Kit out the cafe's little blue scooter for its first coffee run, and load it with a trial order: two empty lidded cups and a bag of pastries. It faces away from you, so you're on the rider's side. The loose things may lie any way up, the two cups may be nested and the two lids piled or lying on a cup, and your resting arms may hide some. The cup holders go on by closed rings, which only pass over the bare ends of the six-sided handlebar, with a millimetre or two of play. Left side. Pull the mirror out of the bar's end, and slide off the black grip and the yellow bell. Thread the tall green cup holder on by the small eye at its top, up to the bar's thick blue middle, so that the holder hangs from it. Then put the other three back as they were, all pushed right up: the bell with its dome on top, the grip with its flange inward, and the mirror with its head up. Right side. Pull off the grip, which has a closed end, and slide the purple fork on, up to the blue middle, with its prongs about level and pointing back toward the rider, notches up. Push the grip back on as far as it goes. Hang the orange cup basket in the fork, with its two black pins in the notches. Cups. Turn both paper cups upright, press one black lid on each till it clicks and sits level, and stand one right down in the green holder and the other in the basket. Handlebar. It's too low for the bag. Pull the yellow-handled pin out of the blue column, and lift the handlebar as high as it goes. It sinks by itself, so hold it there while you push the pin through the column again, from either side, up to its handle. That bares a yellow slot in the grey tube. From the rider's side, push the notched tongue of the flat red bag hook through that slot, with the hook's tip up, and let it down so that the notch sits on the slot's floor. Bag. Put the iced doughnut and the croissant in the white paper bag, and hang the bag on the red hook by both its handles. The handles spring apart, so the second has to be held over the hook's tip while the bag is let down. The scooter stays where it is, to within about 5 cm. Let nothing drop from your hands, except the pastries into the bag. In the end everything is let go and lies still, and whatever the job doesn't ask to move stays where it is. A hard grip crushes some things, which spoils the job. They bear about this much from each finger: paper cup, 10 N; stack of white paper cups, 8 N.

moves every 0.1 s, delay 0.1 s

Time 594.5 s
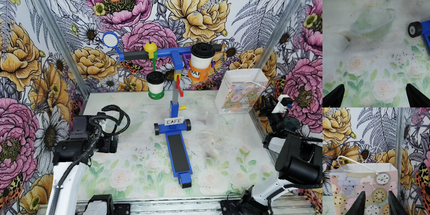C551 R635651391497475597600501504034 L445664333505582557600501490094

hold
hold
R500497512500501499500
R500494523
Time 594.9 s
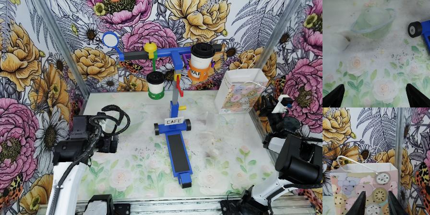C551 R635651391497475597600502503034 L445664333505582557600501490094

R501490531500501499495
R503486533500502499495
R505485529500502498495
R505487526499502498500
